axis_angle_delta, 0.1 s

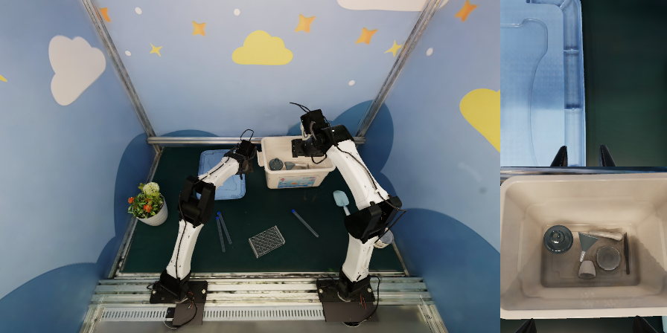R 454 -171 287, 58 3 -82, 5 -100 -1, 69. L 528 77 80, 53 -4 -85, 5 -100 8, 24. Camera -119 50 884, 64 -1 -77, -1 -100 0

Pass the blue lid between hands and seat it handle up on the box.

right position: 0.0 0.0 0.0; gripper: 7.0
left position: 1.2 -0.3 -2.0; rotation: 0.73 0.67 0.11 3.5; gripper: 2.4
